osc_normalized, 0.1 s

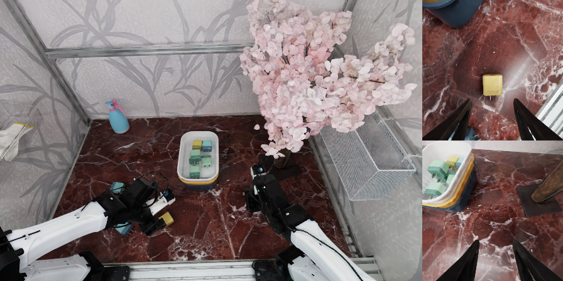R 240 -226 129, 70 12 -70, 18 -98 1, 57. L 180 122 68, 22 -31 -93, -82 -57 0, 67. Camera -122 -76 873, 63 0 -78, -3 -100 -2

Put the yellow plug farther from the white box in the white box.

[0.000, 0.000, 0.000, 0.000, 0.000, 0.000, -0.22, 0.005, -0.007, -0.015, 0.000, 0.000, 0.004, -0.45]
